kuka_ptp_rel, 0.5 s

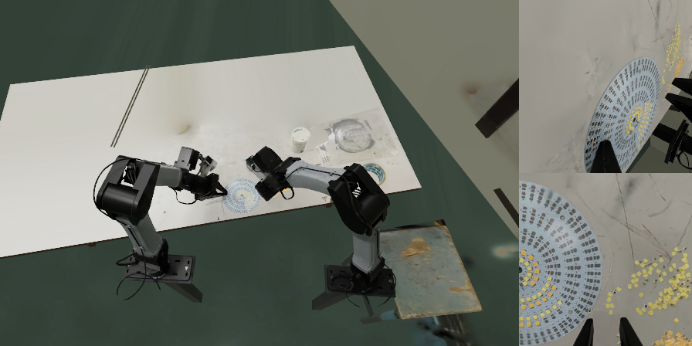R joints 47 113 70 -30 1 0, 288 -6 22, 22 22 -95, 72 -69 1, 24. L joints -12 100 37 -8 43 -25, 269 139 14, 11 -71 -70, 5 -69 72, 0. Camera -182 4 1000, 48 1 -88, 6 -100 2

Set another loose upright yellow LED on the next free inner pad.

R: PTP_REL {A1 -0.20, A2 0.06, A3 -0.01, A4 0.14, A5 -0.40, A6 -0.33}
R: GRIP(24.8)
L: GRIP(0.2)
